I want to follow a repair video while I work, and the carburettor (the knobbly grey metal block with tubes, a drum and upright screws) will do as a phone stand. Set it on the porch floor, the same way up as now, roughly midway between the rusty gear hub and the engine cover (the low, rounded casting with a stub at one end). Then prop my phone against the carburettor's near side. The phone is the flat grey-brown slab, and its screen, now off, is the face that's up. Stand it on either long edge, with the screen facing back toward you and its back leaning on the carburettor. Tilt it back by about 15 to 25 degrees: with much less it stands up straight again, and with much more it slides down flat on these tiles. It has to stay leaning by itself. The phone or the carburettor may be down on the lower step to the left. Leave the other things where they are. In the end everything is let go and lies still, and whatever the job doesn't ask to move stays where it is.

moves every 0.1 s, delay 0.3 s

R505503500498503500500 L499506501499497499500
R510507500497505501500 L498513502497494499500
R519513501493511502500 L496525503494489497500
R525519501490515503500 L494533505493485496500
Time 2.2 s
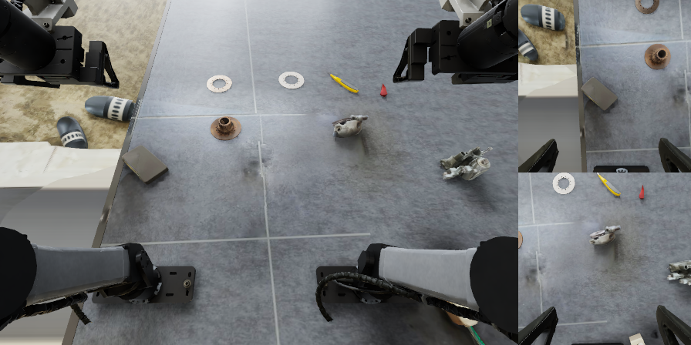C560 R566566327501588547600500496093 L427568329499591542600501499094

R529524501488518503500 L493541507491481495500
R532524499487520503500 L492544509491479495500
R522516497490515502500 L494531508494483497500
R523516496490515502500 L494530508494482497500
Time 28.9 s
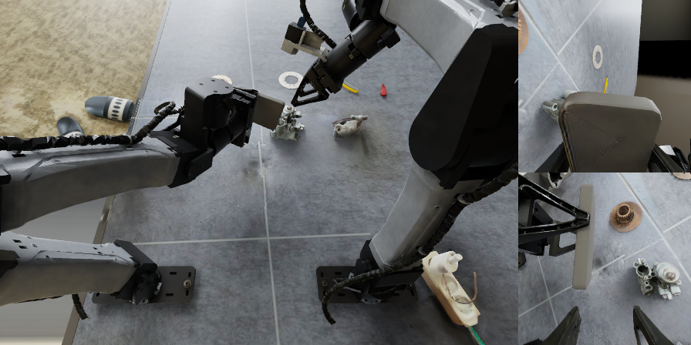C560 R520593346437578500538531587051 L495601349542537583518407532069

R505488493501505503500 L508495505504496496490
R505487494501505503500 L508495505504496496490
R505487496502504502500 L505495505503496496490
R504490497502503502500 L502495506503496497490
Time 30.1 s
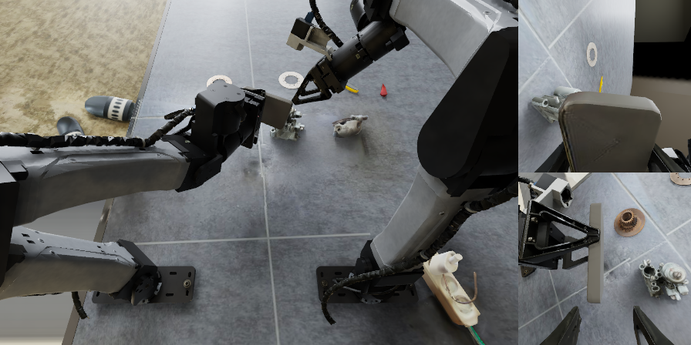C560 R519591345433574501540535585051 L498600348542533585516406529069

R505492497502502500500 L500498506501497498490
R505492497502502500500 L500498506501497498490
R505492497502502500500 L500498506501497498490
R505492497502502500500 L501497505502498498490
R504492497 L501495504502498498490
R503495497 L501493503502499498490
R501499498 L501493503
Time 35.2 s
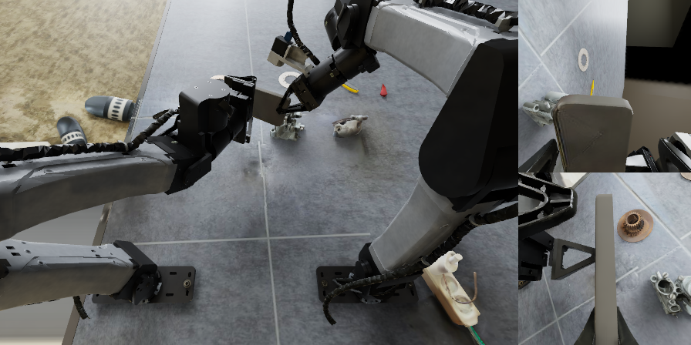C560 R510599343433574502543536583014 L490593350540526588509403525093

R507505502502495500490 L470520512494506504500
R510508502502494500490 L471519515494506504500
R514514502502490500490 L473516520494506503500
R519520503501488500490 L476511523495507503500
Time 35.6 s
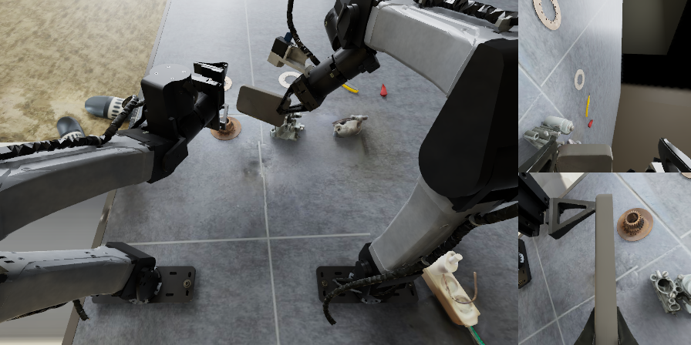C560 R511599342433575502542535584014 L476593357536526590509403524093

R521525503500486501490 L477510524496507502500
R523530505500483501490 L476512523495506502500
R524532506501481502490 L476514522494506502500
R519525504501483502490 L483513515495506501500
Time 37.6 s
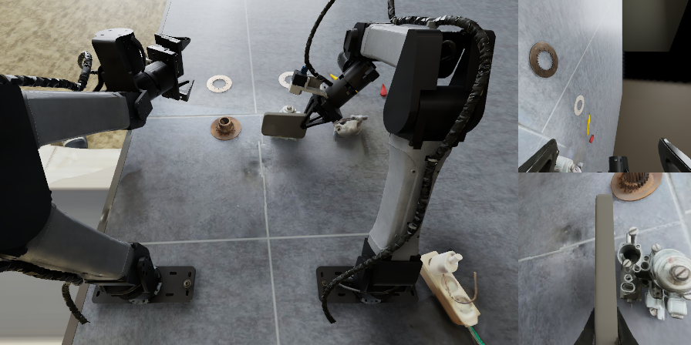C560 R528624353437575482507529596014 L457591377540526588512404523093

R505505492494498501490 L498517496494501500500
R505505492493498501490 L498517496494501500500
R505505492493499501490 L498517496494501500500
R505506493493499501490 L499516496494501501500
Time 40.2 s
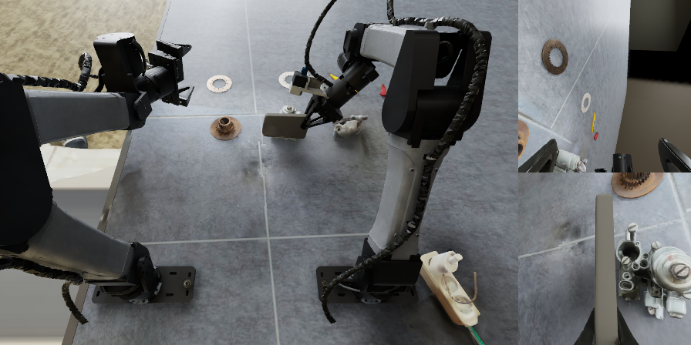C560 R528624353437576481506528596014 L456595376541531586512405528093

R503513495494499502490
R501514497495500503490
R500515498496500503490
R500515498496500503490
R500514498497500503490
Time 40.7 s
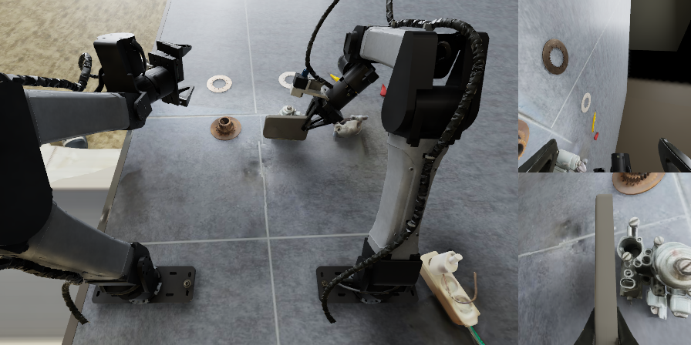C560 R529626353437575479505531595014 L456595376541531586512405529093

R500515496496500503490
R500515495496500503490
R500516496496500503490
R500516496496500503490
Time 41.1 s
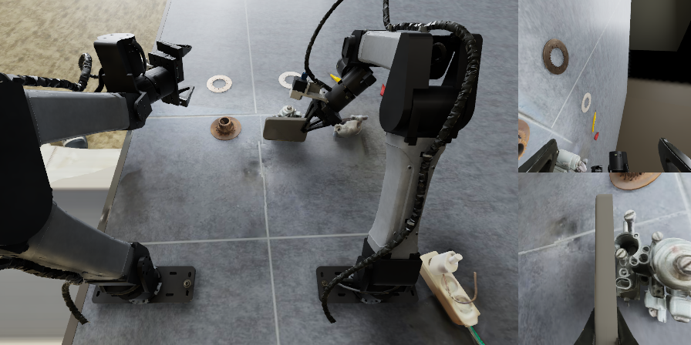C560 R529628353437575479505530595014 L456596376541531586512405529093

R500516497496500503490
R500516497497500503490
R500514497497501503490
R500511497497501503490
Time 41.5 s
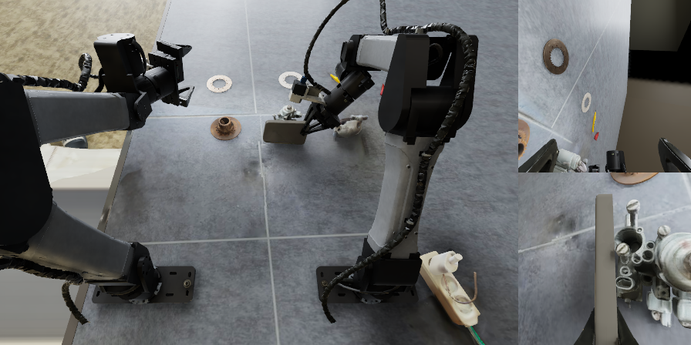C560 R529631353437575479505531595014 L456596376541531586512405529093

R500510497497500502490
R501510497497500502490
R501510497497500502490
R500510497497500502490
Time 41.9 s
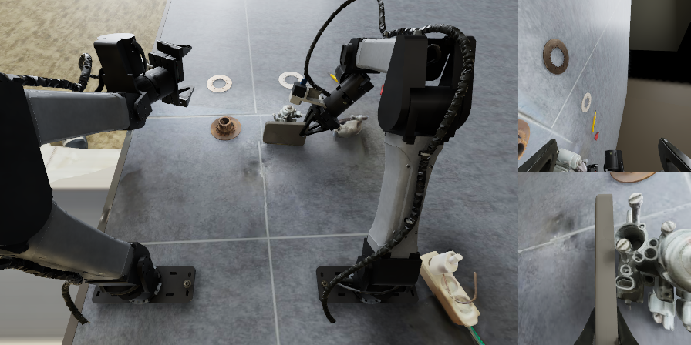C560 R529631353436574479505532595014 L456596376541531586512405529093

R500510497497500502490
R500510497497500502490
R500510497497500502490
R501510497497500502490
R500510497497500502490
R501510497
R501510497
R501510497
R501510497
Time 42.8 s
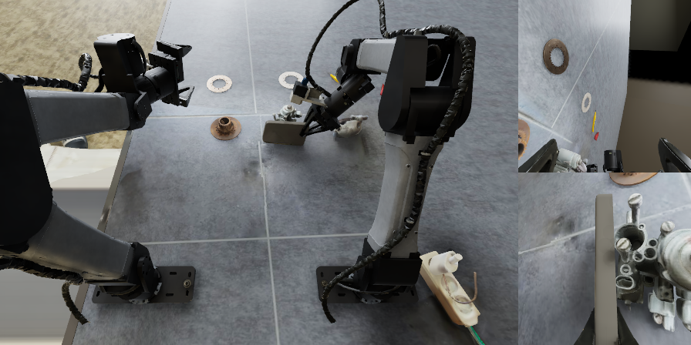C560 R528631353434572479505532595014 L456596376541531586512405529093

R501508497
R501505497
R502505497499499498527
R503505497499499497527
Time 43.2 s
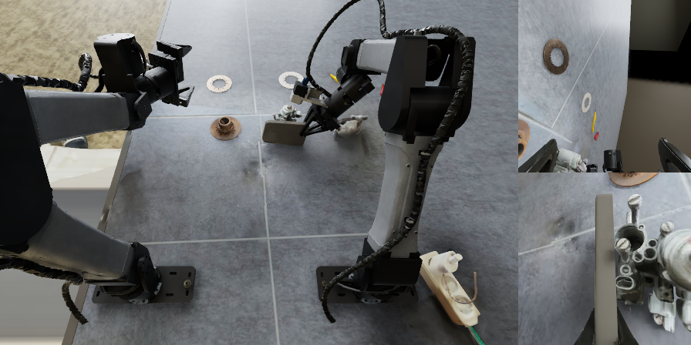C560 R528631353433571479505533594014 L456596376541531586512405529093

R503505497499499497521
R503502497499499497500
R503500497499499497500
R503499497499499497500
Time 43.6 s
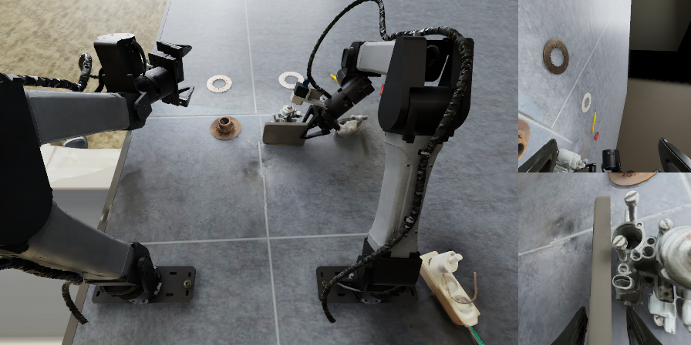C560 R528633353433571479505533594039 L456596376541531586512405529093

R507494499499499497500
R510489500499499497500
R513483502499499497500
R514478502499499497500
R517476501499499497500
R518476498500499497500
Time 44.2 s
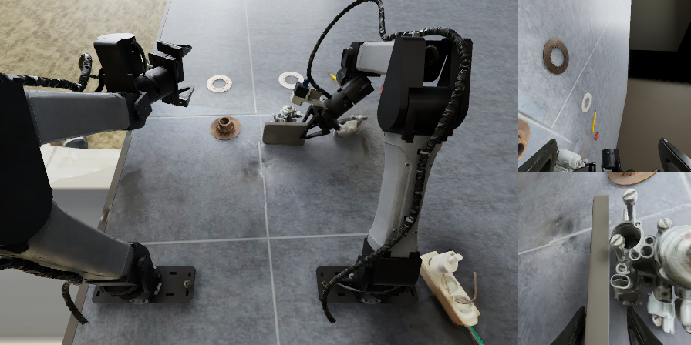C560 R529632354433571479505532595039 L456596376541531586512405529093

R522472495504498498500
R525466494509498498500
R530455495515498499500
R532444495520498499500
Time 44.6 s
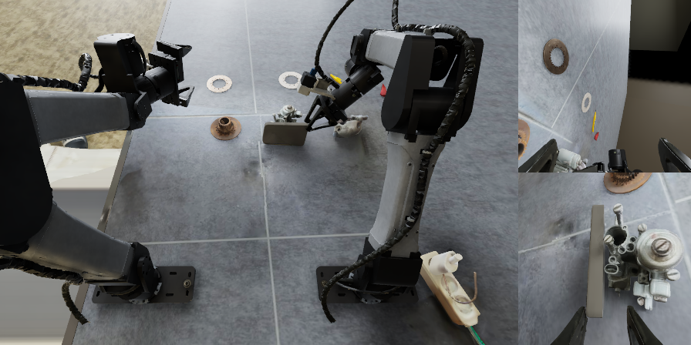C560 R533627356433571481505530595039 L456596376541531586512405529093

R526444494519498498500
R519453492516498498500
R509469491509498499500
R503481491504498499500
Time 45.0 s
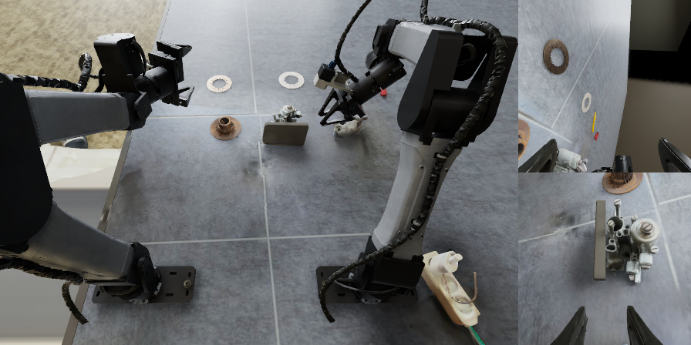C560 R543617357432573493506515599039 L456596376541531586512405529093

R500485492
R500485493
R500485493
R500485493
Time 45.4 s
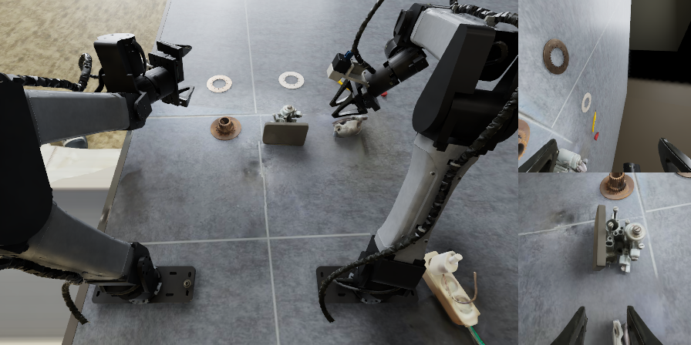C560 R546613357432574498505508600039 L456596376541531586512405529093

R500485493
R500485493
R500485494
R500487496
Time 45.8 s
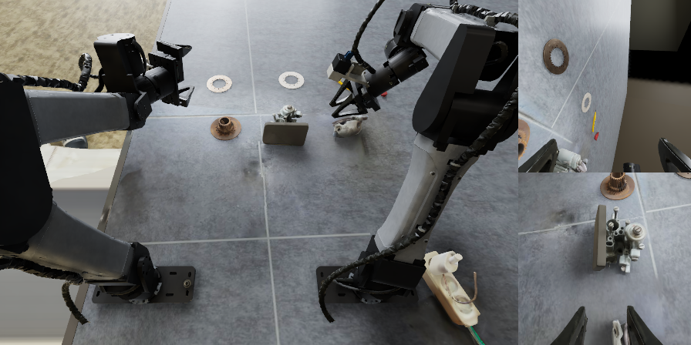C560 R546613356432574497505508600039 L456596376541531586512405529093

R500492497
R501497499
hold
hold
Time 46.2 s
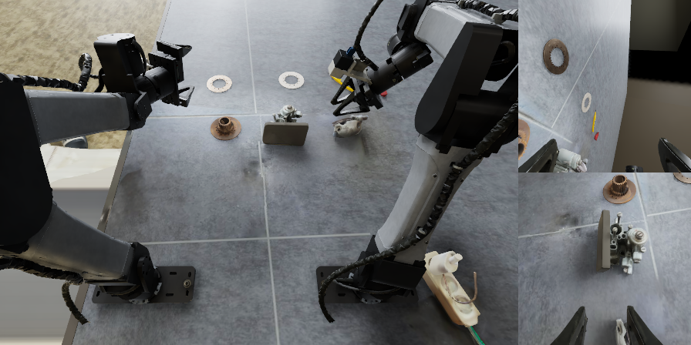C560 R546609355432574498505507600039 L456596376541531586512405529093

hold
hold
hold
hold
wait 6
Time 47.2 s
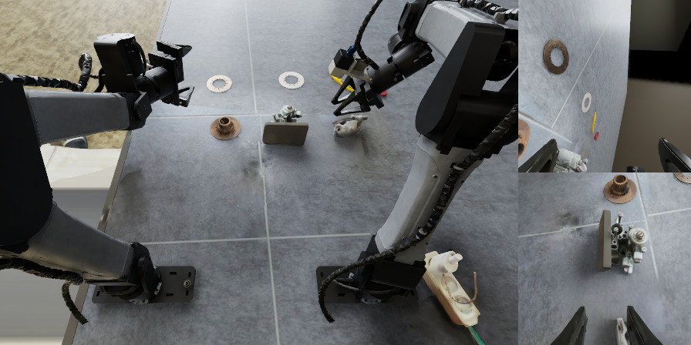C560 R546609355433574498505507600039 L456596376541531586512405529093

done
